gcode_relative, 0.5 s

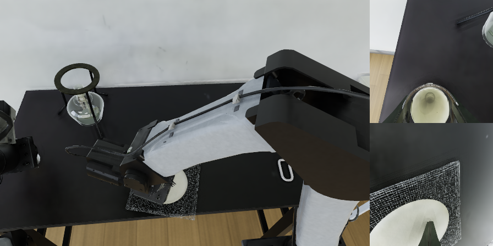R 198 11 16, 47 -15 -87, 79 -38 49, 0. L 262 329 40, 62 9 -78, 15 -99 0, 49. Camera -83 10 573, 61 -9 -79, -9 -99 4

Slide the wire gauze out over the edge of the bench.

T1 G91 G1 X-48.0 Y7.5 Z0.0 A0.2 B-0.3 C-0.1 S0.0
T2 G91 G1 X0.0 Y0.0 Z0.0 A-0.1 B0.1 C0.0 S38.4
